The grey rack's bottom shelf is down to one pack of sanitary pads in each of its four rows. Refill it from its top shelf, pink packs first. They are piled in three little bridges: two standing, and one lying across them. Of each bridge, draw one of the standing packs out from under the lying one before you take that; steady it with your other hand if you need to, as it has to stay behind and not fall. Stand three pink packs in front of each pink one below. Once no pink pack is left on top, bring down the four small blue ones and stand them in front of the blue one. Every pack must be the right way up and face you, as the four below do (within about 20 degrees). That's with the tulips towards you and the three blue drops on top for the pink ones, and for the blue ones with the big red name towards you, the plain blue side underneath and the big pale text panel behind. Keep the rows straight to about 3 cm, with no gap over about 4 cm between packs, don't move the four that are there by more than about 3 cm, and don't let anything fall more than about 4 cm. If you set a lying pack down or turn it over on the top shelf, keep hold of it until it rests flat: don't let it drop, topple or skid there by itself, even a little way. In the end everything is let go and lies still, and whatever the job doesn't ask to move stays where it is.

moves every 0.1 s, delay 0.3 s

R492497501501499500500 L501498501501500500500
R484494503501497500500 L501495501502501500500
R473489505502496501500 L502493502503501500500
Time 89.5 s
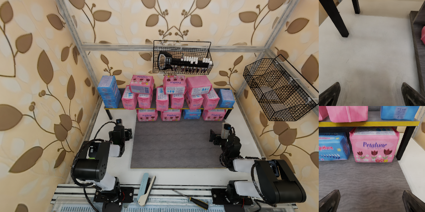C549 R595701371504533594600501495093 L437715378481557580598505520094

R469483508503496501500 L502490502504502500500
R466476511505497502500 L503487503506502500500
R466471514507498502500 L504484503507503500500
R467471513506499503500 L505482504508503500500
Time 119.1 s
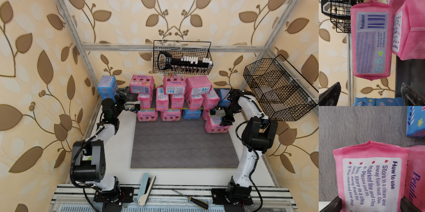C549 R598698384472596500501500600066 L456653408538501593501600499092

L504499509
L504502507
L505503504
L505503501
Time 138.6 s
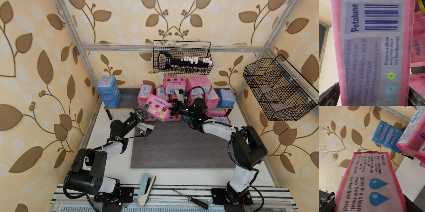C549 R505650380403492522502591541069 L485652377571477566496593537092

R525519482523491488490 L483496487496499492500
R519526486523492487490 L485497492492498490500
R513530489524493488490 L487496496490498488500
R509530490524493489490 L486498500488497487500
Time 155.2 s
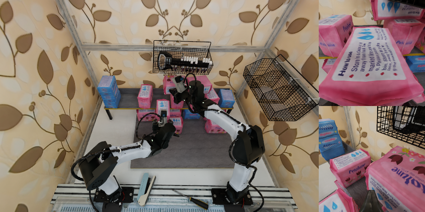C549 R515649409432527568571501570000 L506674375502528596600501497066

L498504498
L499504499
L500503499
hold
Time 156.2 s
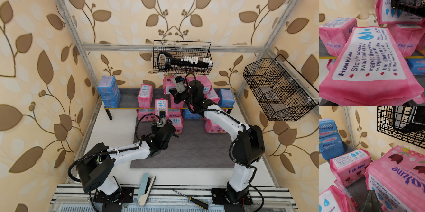C549 R515650409432527568571501570000 L505673374501526596600500499066

R502489485503501501500 L525505478497517502490
R502480482504501502500 L533508482496521503490
R506474480505503503500 L540508487496525503490
R509471482505504504500 L545505489497527502490
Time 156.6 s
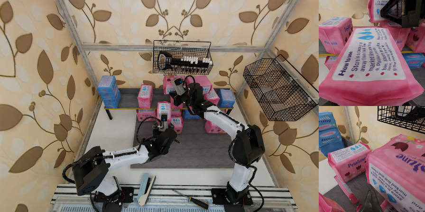C549 R516655407433531567571502570000 L508672366507527596600499492066

R514474484504506504540 L547503489498529501490
R516477486503507504540 L549502489499530500490
R518479488502507504540 L552502489499531500490
R518480489501507504540 L553502489499531500490
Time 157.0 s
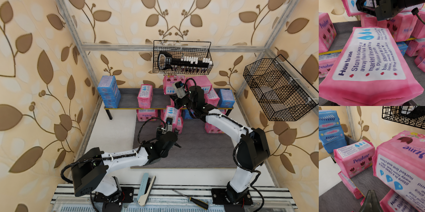C549 R517655402433530568571502570007 L517674362526532591596501473066

R519480490501507505540 L553500490500531499490
R520481490500508505528 L554494490501531497490
R521482490500508505512 L555490491502532494490
R522482491500509504505 L554489492502531493490
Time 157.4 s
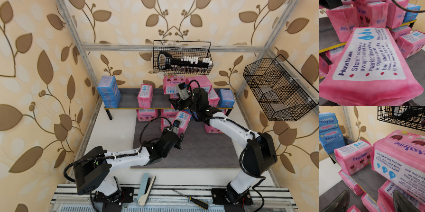C549 R521653398436530571575503566081 L529679357550539578584502445066

R523484492500509504500 L554492492502531493490
R524485493500509504500 L554494491503531493490
R525487493499509503500 L555495492503530492490
R525488494499509503500 L554495493504529491490
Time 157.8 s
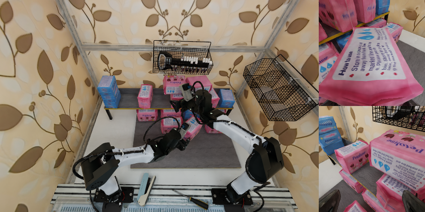C549 R525651395439529574578506563092 L540682353566542562569500427066

R526488494498509503500 L554495496505528490490
R526490494497508503500 L553494498505527489490
R526492495497508503500 L552494500506525488490
R526494495497508502500 L550494502506523488490
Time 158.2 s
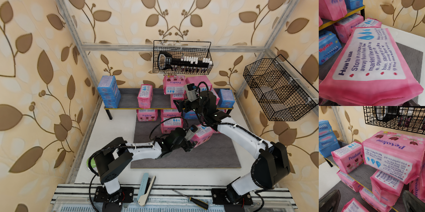C549 R531649393444528578582508557092 L555689350581543540546496411066

R525495495497508502500 L549495504507522488490
R525494495497508502500 L548497505507521488490
R525493495497508502500 L546499507507520488490
R525493495497507502500 L543501508507520489490
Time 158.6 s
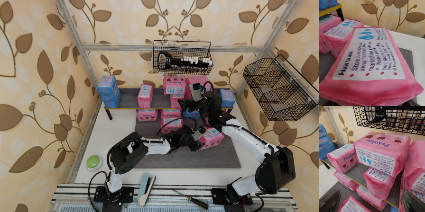C549 R537648393447528580585510552092 L566694350588541526531494405066

R519494495497506502500 L530496505506515490490
R517496495497505502500 L525497506506514490490
R515497495497505502500 L522498506506513491490
R516497495498505502500 L525499509506513490490
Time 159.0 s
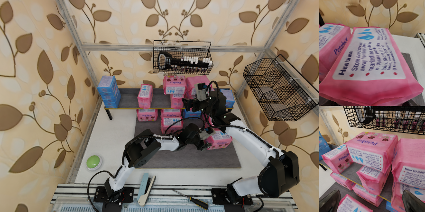C549 R543647393451529582587512547092 L579699352592536513516494401066

R513496495498504501500 L517498507505510492490
R512494495499504501500 L511499506505508493490
R512494496499504501500 L509498507505507493490
R513493496499504501500 L510497509505507492490
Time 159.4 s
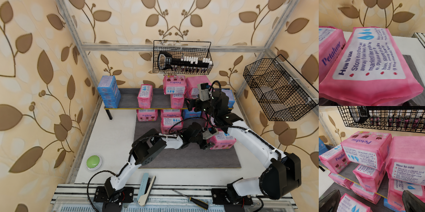C549 R546647392453530583588514544092 L585702353594534506508495400066

R513494496499504501500 L509499509505507493490
R511494495499504501500 L506498508504506493490
R510494495499504501500 L505498507504506493490
R511495495499504501500 L504500507504505494490
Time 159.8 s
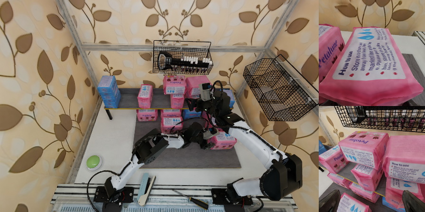C549 R548647392455530584589515543092 L587705354594533504505495400066

R512495495499504501500 L504502508504505494490
R512496496499504501500 L503502508504505495490
R510496496499503501500 L503502506503504495490
R508496496499503501500 L502501505503504496490
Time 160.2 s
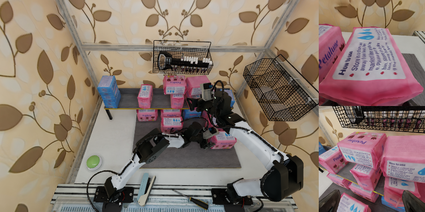C549 R549646392456530584590515542092 L588706355595531503504496400066

R507496496499503501500 L502501505503504496490
R506495495 L502501505502504496490
R506495496 L502501505502504496490
R505496496 L501500504502503497490
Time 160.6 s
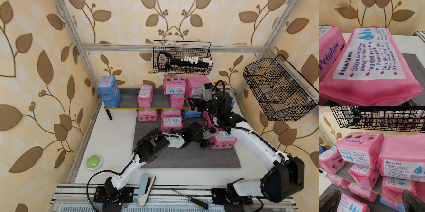C549 R550646392456531585590516541092 L588706356595530503504497400066

R504497498 L501499501502502498490
R502500500
L501498500
L501498499
